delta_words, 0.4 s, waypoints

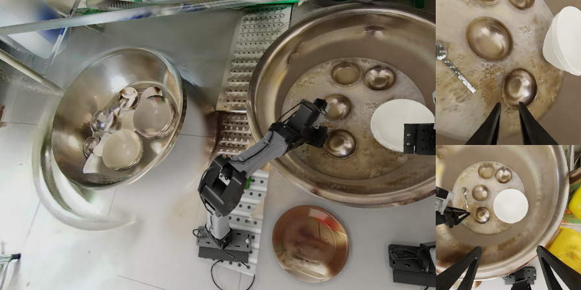R 290 750 250, 5 88 47, 99 0 -11, 92. L 70 978 364, 52 82 23, 78 -34 -53, 30. Camera 1059, -28 90 34, 96 30 0

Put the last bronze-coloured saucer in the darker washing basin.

R right 0 open 1 L left 22 up 103 near 22 tipaway 2 cw 2 tipright 4 open 24
